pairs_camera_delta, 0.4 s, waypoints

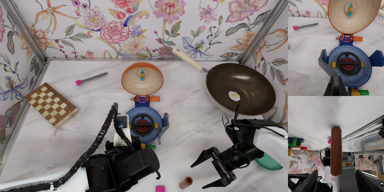R 182 255 550, -75 59 30, 38 75 -53, 64. L -59 122 573, -1 -46 89, 100 -3 -1, 7. Camera 696, 1 -58 -81

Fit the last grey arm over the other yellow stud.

R: position x=+0 y=+0 z=+0 rotation rx=-0.1 ry=+0.0 rz=+0.0 grip=+1 | L: position x=-3 y=+9 z=+5 rotation rx=+0.3 ry=-1.4 rz=+1.3 grip=-1
